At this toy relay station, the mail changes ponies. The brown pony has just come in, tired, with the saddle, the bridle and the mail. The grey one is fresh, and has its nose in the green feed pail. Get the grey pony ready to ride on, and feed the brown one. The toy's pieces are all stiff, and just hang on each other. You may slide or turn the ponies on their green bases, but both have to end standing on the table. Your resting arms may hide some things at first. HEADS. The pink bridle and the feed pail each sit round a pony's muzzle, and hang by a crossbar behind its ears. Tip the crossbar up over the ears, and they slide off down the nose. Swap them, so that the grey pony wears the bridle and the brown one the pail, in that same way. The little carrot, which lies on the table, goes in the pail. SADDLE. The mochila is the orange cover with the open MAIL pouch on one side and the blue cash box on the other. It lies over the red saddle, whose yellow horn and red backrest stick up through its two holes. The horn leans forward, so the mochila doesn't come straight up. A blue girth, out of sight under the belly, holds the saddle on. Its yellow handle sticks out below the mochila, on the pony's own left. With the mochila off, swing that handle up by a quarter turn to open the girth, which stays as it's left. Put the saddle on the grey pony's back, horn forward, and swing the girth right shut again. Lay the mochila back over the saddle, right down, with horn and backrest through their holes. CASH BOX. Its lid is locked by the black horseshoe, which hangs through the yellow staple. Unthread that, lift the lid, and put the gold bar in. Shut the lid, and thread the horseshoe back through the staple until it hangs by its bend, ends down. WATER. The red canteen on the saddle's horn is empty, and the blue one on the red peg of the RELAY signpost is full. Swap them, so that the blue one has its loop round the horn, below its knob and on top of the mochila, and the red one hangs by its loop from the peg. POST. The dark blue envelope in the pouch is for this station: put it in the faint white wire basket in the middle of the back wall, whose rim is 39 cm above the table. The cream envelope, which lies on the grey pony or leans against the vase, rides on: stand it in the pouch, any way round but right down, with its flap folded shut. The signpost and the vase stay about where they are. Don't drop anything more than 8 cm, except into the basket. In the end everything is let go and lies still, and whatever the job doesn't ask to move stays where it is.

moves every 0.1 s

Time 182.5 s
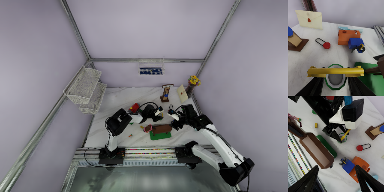C551 R559678332458583537554490584084 L546703357585547524528498404052

L499502502
L500500503
L500500502
hold
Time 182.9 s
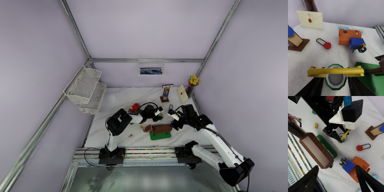C551 R559678332458583537554490584084 L546703357585547526529500404052

hold
hold
hold
L499507500
L499511500
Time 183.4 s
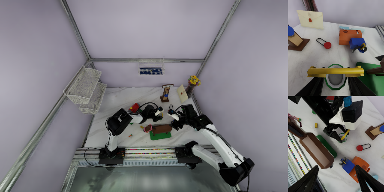C551 R559678332458583537554490584084 L546704357585547526529500404052

L499514500
L499511499
L500507500
L501504501
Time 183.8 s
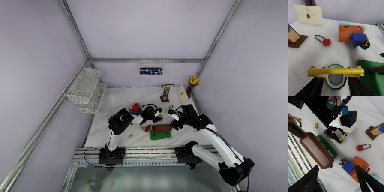C551 R559678332458583537554490584084 L546708357584548525529499404052

L501505501
L500507501
L500506500
L500503500
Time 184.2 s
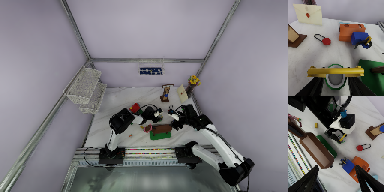C551 R559678332458583537554490584084 L546710357584547526529499404052

hold
hold
hold
L499500500500500499520
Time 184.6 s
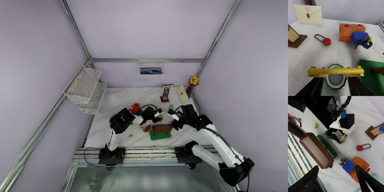C551 R559678332458583537554490584084 L546710357584547526529500404052

L500500500500500500520
L500500500500500500518
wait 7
L493497498
L487494496
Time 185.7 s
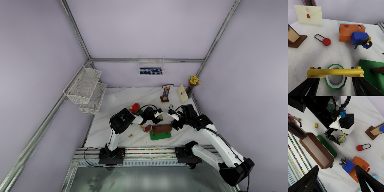C551 R559678332458583537554490584084 L545711357584547526529500404071

L477488493
L471477492
L465465500503500499500
L462461507504499501500
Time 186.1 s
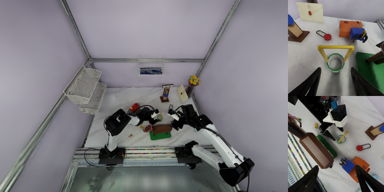C551 R559678332458583537554490584084 L536708355583548527531500405071

L463468508503499503500
L461475505503499508500
L460480500503498512500
L457480499503498514500
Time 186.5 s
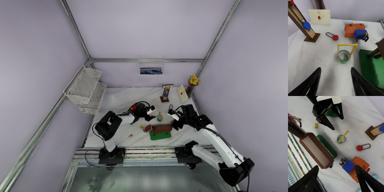C551 R559678332458583537554490584084 L526698359580551532533507406071

L466486498502498512500
L464490492501497514471
L461493485500496516471
L455489480501495517485
